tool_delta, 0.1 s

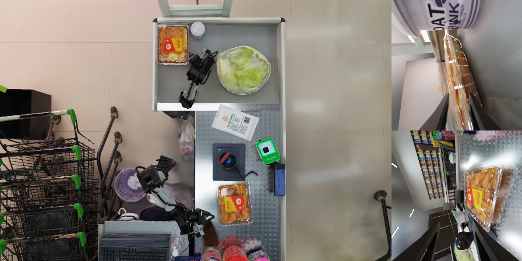R 50 1793 -434, 94 33 0, -33 94 2, 57. L -82 1995 525, -60 31 74, 17 95 -27, 34. Camera 1976, -2 100 2, 100 2 0

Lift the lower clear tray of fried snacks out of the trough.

R500500500500500500501 L499504499498505500466
